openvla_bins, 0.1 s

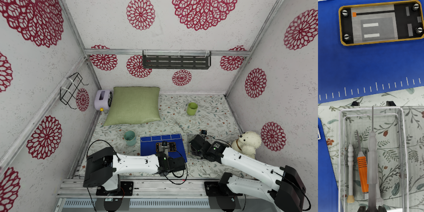R 239 263 804, 2 19 98, 98 19 -6, 13. L 26 320 770, 3 19 98, 100 5 -4, 28. Camera 868, 2 -66 -75

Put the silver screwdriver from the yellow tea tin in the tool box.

128 128 128 128 128 128 0 128 128 128 128 128 128 78
